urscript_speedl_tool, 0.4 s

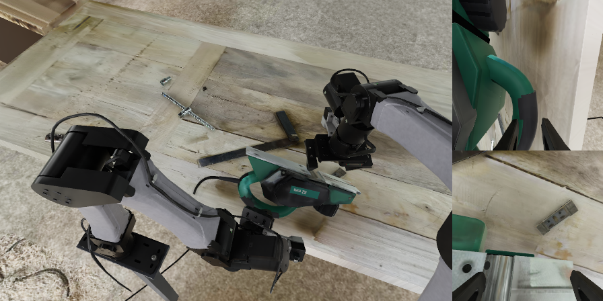R 244 588 376, -1 99 10, 100 1 0, 92. L 93 664 274, 47 61 64, -20 78 -59, 27. Camera 705, 0 81 58, 100 0 0

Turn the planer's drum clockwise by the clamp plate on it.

speedl(in_tool([-0.003, 0.032, -0.013, -0.02, -0.01, 0.00]), a=5) # right
rq_move(0) # right
speedl(in_tool([0.000, 0.000, 0.000, 0.00, 0.00, 0.00]), a=5) # left
rq_move(182) # left
